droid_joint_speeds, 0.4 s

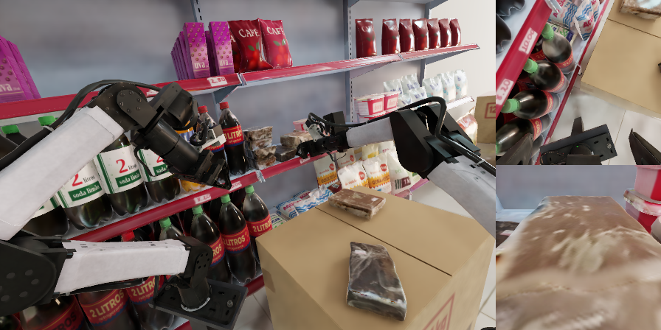R joints 30 147 130 -1 -18 -5, 595 103 587, 63 72 -28, 75 -66 -1, 91. L joints -18 36 66 -85 0 0, 120 263 657, 55 -17 -82, -30 -95 0, 92. Camera -252 -8 827, 87 40 -30, 36 -92 -18

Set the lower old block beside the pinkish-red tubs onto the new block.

[0.00, -0.01, 0.00, 0.01, 0.00, 0.00, 0.63, 0.00, 0.00, 0.00, 0.00, 0.00, 0.00, 0.00]
